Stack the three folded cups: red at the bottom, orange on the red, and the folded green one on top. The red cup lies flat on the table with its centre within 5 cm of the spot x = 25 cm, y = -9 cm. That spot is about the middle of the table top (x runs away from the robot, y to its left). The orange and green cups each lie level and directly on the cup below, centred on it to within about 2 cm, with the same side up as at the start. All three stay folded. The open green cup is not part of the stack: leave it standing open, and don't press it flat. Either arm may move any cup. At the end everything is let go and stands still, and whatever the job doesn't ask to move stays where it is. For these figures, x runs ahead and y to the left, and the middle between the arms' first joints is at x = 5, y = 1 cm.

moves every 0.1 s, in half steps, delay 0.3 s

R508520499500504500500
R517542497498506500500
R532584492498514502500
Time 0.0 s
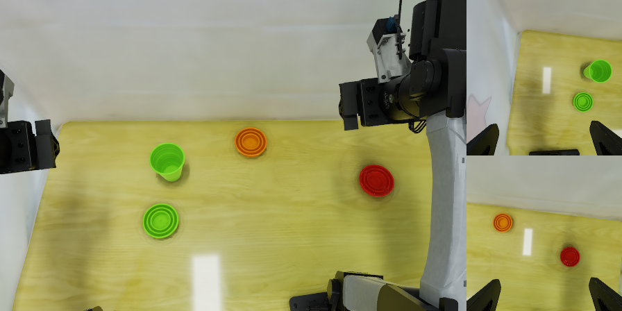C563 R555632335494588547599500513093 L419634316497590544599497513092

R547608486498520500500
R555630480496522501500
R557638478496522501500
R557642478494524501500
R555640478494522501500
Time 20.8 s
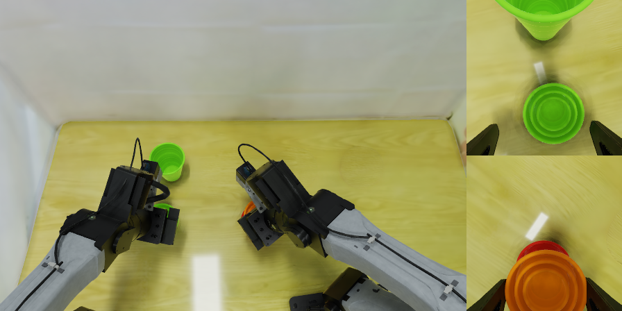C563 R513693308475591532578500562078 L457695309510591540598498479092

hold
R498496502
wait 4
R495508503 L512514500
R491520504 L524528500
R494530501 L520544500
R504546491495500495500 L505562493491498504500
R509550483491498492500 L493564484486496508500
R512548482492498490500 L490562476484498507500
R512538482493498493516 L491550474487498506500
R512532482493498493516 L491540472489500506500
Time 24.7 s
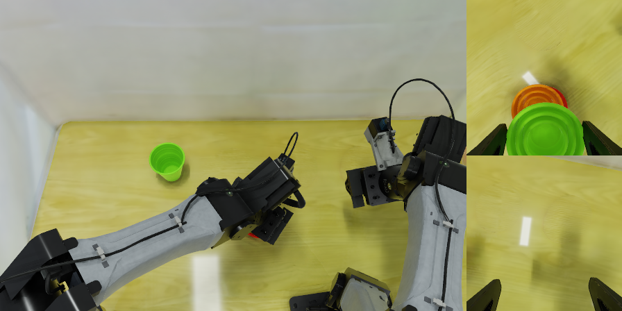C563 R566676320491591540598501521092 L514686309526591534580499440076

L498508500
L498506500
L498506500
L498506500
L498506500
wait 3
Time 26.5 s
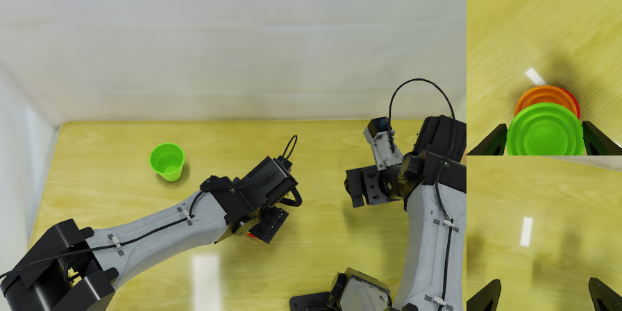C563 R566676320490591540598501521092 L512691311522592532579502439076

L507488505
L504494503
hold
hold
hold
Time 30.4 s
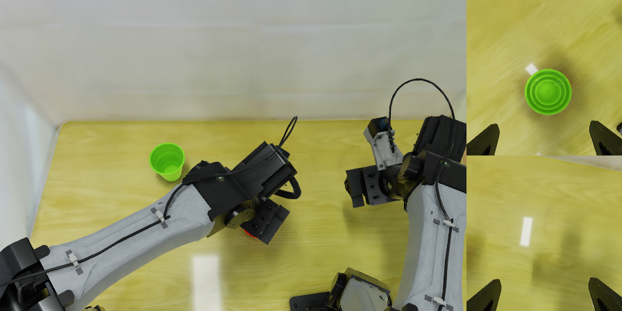C563 R566676320490591540598501521092 L509677308520594529579502439092

L499476496505498495500
L498474498505498495500
L498474498505500495500
L498478498505500497500
L498484500
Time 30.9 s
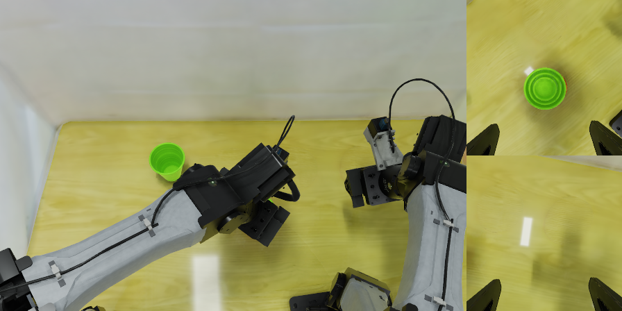C563 R566676320490591540598501521092 L509673306523592531580500440092

L500490502
L501494504
L501494504
L501494504
L504494503
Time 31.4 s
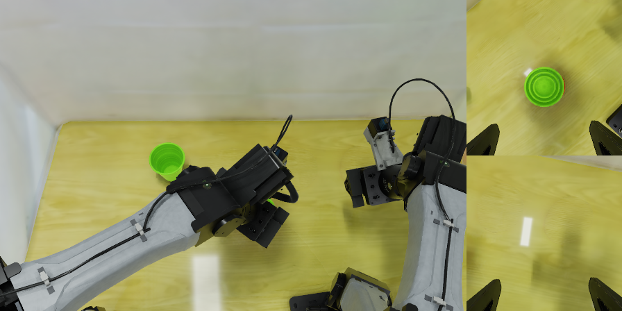C563 R566676320490591540598501521092 L508670305524592532580500439092

L504494503
L504494503
L504494503
L504496503
hold
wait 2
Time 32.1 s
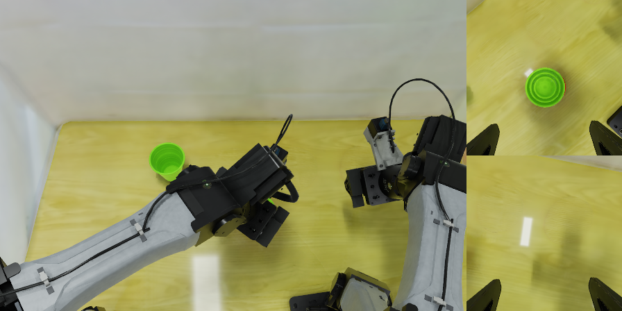C563 R566676320490591540598501521092 L508670306524591533580500440092

hold
hold
hold
hold
hold
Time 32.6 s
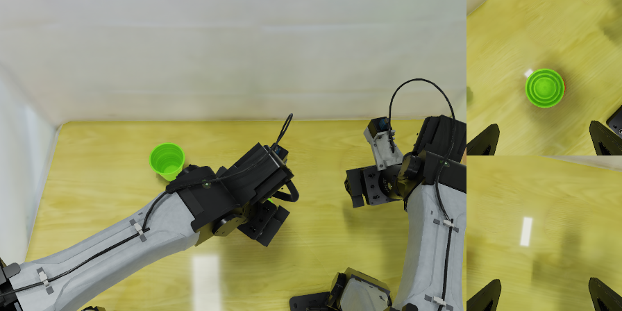C563 R566676320490591540598501521092 L508670306525591533580500440092

hold
hold
hold
hold
hold
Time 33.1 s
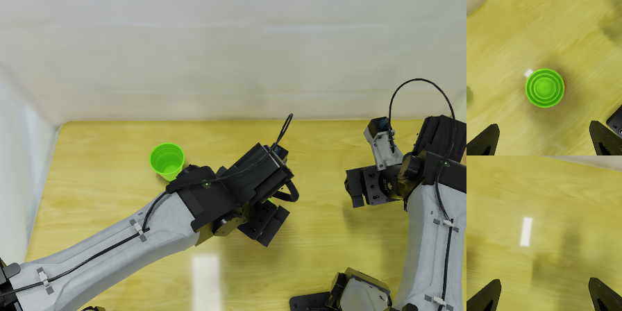C563 R566676320490591540598501521092 L508670306525591533580500440092

hold
hold
hold
hold
hold
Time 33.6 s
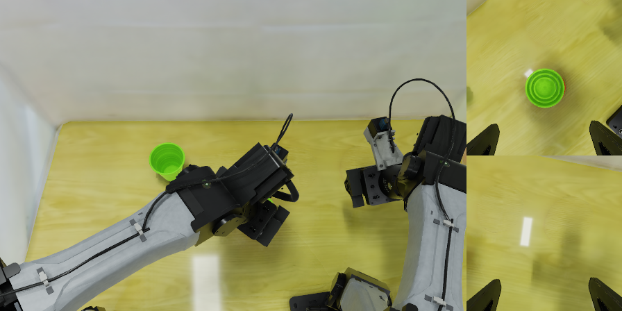C563 R566676320490591540598501521092 L508670306525591533580500440092

done
